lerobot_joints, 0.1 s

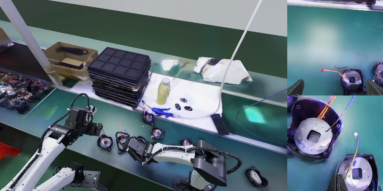R joints 71 94 52 -21 21 15, 175 18 41, 47 29 -83, 73 -66 18, 4. L joints -13 51 48 -51 -2 -2, 239 259 159, 58 -10 -81, -18 -98 0, 94. Camera -100 -23 844, 65 1 -76, 5 -100 3
{"right_j1.pos": 71.0, "right_j2.pos": 94.0, "right_j3.pos": 52.1, "right_j4.pos": -20.8, "right_j5.pos": 20.6, "right_j6.pos": 15.2, "right_grip.pos": 4, "left_j1.pos": -12.9, "left_j2.pos": 50.6, "left_j3.pos": 47.6, "left_j4.pos": -50.8, "left_j5.pos": -1.7, "left_j6.pos": -2.1, "left_grip.pos": 99}

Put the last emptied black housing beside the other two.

{"right_j1.pos": 71.0, "right_j2.pos": 94.0, "right_j3.pos": 52.0, "right_j4.pos": -20.7, "right_j5.pos": 20.7, "right_j6.pos": 15.2, "right_grip.pos": 29, "left_j1.pos": -12.9, "left_j2.pos": 50.6, "left_j3.pos": 47.6, "left_j4.pos": -50.8, "left_j5.pos": -1.7, "left_j6.pos": -2.1, "left_grip.pos": 100}
